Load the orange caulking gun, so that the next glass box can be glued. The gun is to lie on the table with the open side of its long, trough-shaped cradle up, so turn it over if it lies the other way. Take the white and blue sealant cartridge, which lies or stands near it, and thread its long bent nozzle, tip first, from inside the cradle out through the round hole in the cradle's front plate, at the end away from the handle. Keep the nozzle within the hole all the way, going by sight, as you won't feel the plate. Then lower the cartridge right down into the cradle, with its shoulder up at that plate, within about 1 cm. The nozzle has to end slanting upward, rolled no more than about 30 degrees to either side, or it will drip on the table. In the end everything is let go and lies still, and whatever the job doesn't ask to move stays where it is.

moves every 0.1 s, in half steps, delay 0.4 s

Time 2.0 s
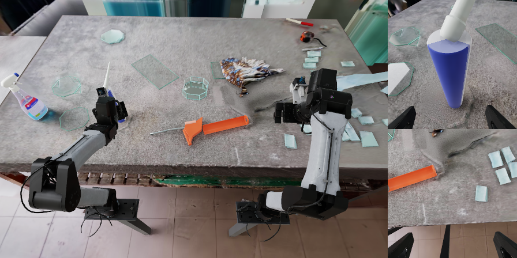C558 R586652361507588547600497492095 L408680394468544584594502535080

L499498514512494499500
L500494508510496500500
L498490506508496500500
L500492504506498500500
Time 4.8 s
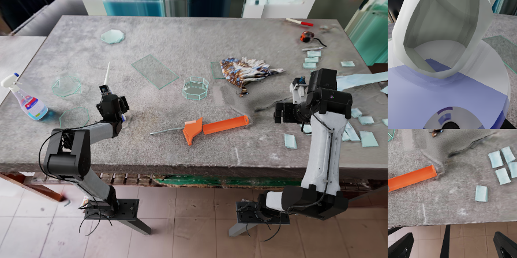C558 R586652361507588547600497492095 L404687408465536586592499538080

L494482508502502502485
L494482508502502502486
L494482506502500502486
R496502500500500502486 L496472506
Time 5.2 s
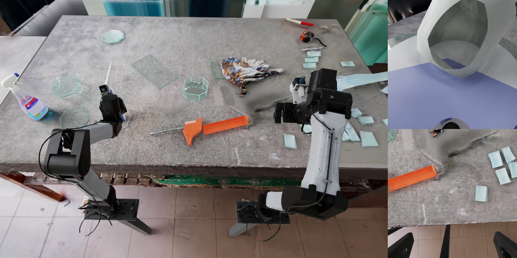C558 R586652361507588547600497492095 L404687408465536586592499538043

R490502500498500504486 L498462504
R480506501498498508492 L504446502506502498490
R468510503497498512500 L512430499506504496490
R454516504495496518500 L528420493501508488490
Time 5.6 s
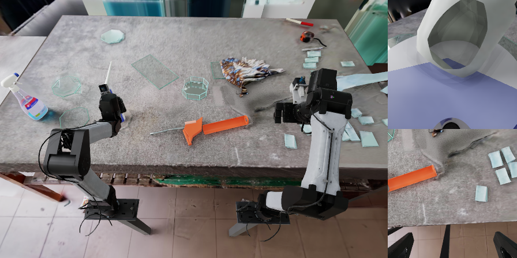C558 R586652361507588547600497491089 L403687409465538586593500537043

R442518505493496522500 L544418488499512482490
R430522505489496529500 L567440479491518472490
R422524505487496533500 L583470472481522467490
R416528506488496537500 L599494466472526463490
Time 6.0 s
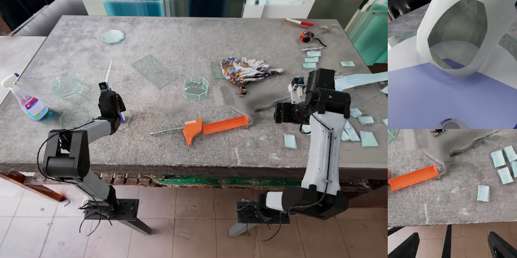C558 R583652361504589546600500492082 L404683409467542585593502536043

R414530504486496539500 L602504463468528461490
R412526506488496539500 L600502460468528459490
R412522510490496538500 L600496460470526457490
R412520512492496538500 L600490460472526457490
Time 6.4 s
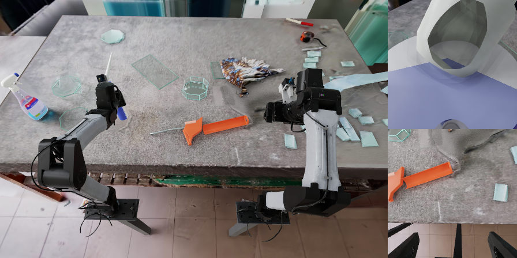C558 R573656363492590542599512495082 L412676407480551583596493527043

R413518514492496538500 L604490459470528457490
R413518514492496538500 L604496459468528457490
R413516516492496538500 L606502459466528457490
R415516514490496538500 L606512459464528458490
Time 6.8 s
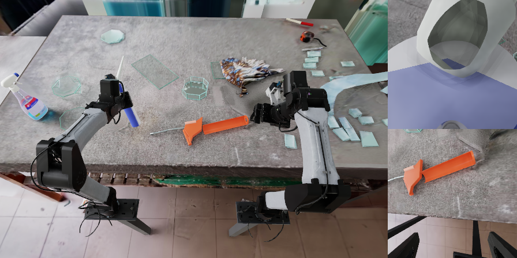C558 R561661363476590535596527495082 L424678403501567574596480517043

R417512516492496540500 L608518455462530460490
R421512514492496540500 L608514453460530460490
R424510511492494540500 L608506455462530458490
R426506511492494540500 L608502453462530458490
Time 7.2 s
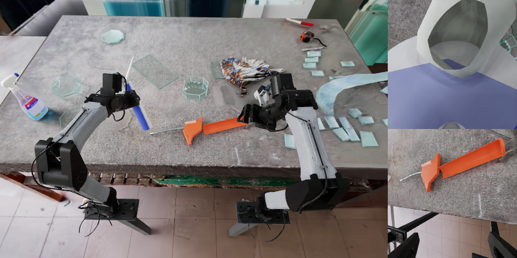C558 R549665364462587530591542495082 L436676399523575563593465508043

R429504513492492540500 L608502451462530456490
R432504511492492540500 L610502449460530456490
R434502511492492540500 L610502447458530456490
R434502507492492540500 L610500445458532456490
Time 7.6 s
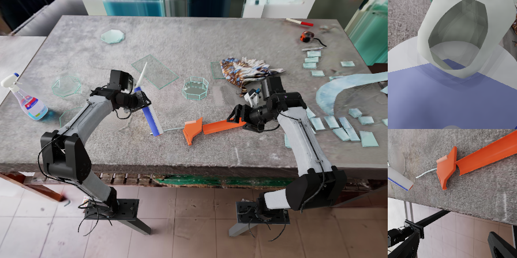C558 R539669365447581525583556494081 L448678396543578545587451503043

R434500507492492540500 L610496443458532456490
R434500507492490540500 L608494441456532456490
R434500509492490540500 L608492441456532454490
R436498509492490542500 L605490439454532454490
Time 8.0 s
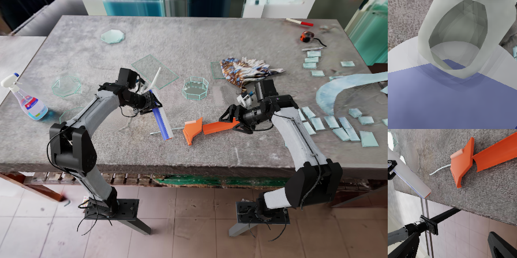C558 R531672366435573520573568492081 L462680392561575525578437501043

R436498507492490542500 L605488437454532454490
R444494506494492538500 L599486440454532456490
R452490506495492532500 L588482442458528460490
R460486506499492528500 L574480445460524464490
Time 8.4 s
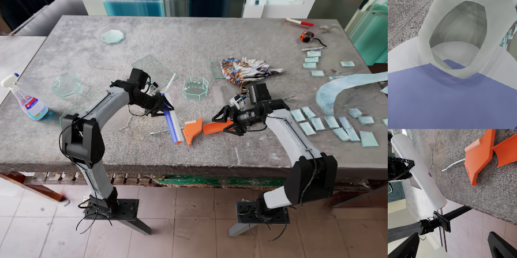C558 R523675367423563514562578489081 L475683389575566505566425502043

R470484505501494520500 L550478454467518471490
R476488501499494518500 L544478458469516475490
R478492501499494516500 L540480460471514477490
R480496499499492514500 L540482460471514477490
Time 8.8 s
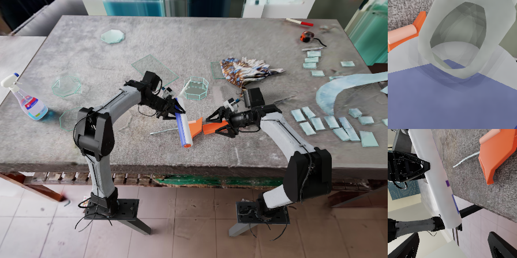C558 R517677367415552511551585486081 L487685385583554486555416505043

R480496497499492512500 L538486458471514479490
R482494497499492512500 L536484462473514481490
R484494495498494510500 L531484469475510483490
R484496495498494510500 L529482467475510483490
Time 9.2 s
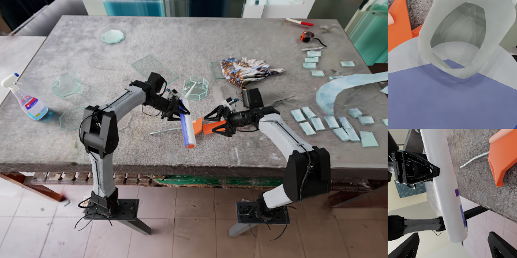C558 R515676368413548511546588486081 L491684384586547479549413507043

R484498495498494510500 L529484467475512483490
R484498495498492510500 L531486467475512483490
R486496497500492510500 L527486469477510485490
R488496497500494508500 L519486467477508487490
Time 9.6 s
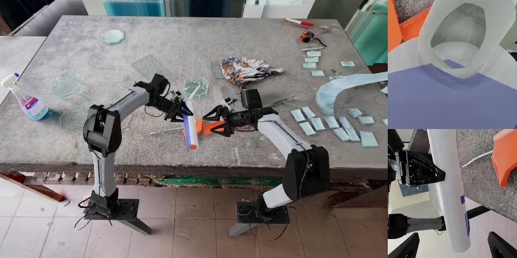C558 R514676368412546510544588486081 L494684382587543475546412509043

R490494494500494508500 L515484471479508487490
R490494492500494506500 L515486471479508489490
R492494492500494506500 L513486473479506489490
R492496494500494506500 L513486473481506489490
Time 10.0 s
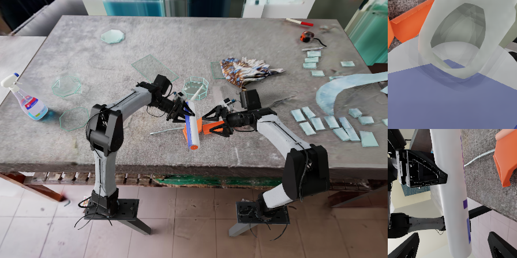C558 R513677369411545510543589485081 L496685382587540473544411510043

R496498496 L511488473482506491490
L509492478486506493490
L503496486488504497490
L500498492492502498490
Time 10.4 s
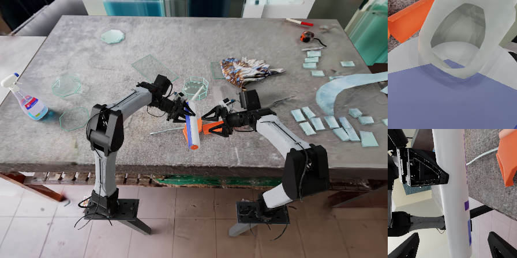C558 R512676368410543508541590486081 L497684381588538471543410512043

L498498498
L500494502
L500496504
L500496504
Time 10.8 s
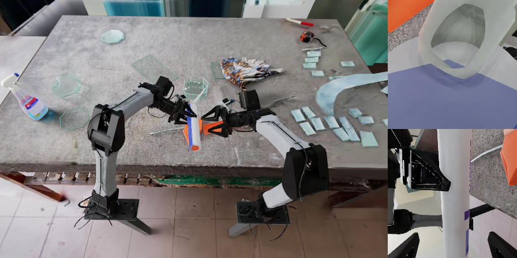C558 R512676368409541507540591486081 L498684378588534466541410518043

L500498504
hold
hold
hold
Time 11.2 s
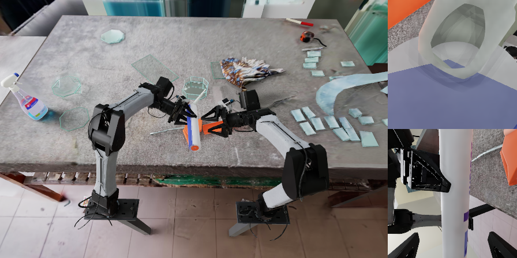C558 R512676368409541507540591486081 L498683378588533466540410518043

hold
hold
R492510506498502498500
R487520513498504496500
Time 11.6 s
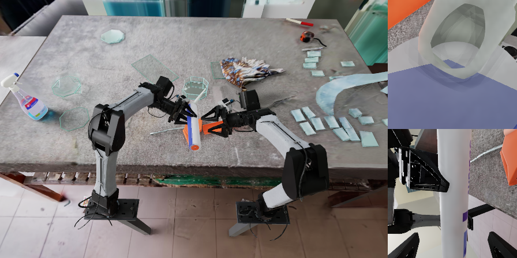C558 R512676368409541507540591487081 L498683378588533466540410517043

R471524517498506496500
R461524524500508496500
R453520526502508496500
R449518530504510498500
R457514528504510498500
R465508526504510498500
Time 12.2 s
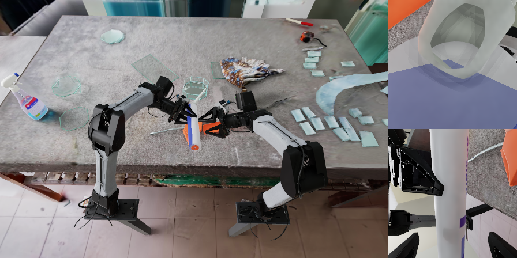C558 R507679368409542505541590486081 L498683378588533466540410517043

R481500523504508500500
R489494519504508500500
R497492516502506500500
R501492512502506500500
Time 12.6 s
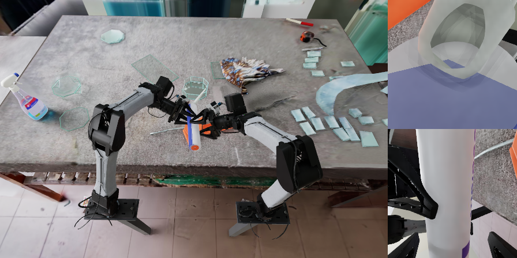C558 R499683369410543504542590486081 L498683378588533466540410517043

R502492510502506498500
R503492512502506498500
R503492512502506498460
R503492512502506498460
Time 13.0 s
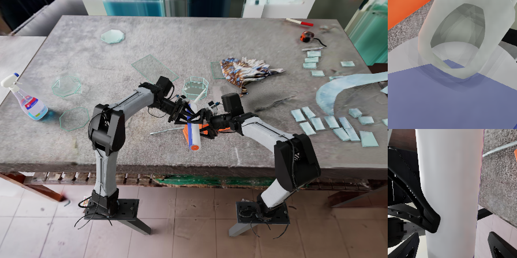C558 R498683369410542505542590487081 L498683378588533466540410517043

R502492510502506498466
R502494510500506498485
R502494510500506498486
R502494510500506498486
